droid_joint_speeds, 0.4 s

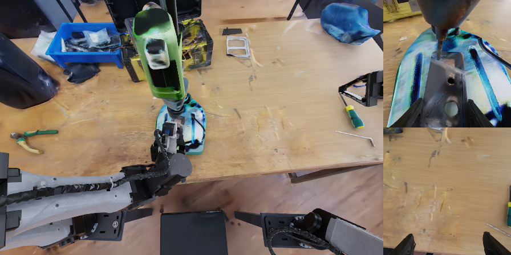R joints -23 75 80 -64 -22 -31, 310 -370 263, 59 16 -79, 25 -97 -1, 76. L joints -64 97 28 26 -49 -33, 259 68 55, 89 -10 -44, -13 -99 -3, 50. Camera 61 -2 557, 43 2 -90, 3 -100 -1

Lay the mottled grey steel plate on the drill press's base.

[0.00, 0.00, 0.00, 0.00, 0.00, 0.00, 0.17, 0.02, 0.14, -0.02, 0.17, 0.02, 0.02, 0.90]
